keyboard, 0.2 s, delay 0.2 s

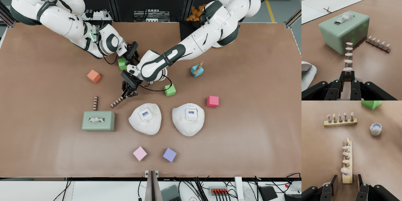R -99 1045 643, 53 81 -24, -43 1 -90, 46. L -177 983 365, -58 62 -52, -65 3 76, 17. Camera 1065, 0 95 32, 100 0 0

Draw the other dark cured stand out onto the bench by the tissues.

L> a7 f8 s2 e1 x17
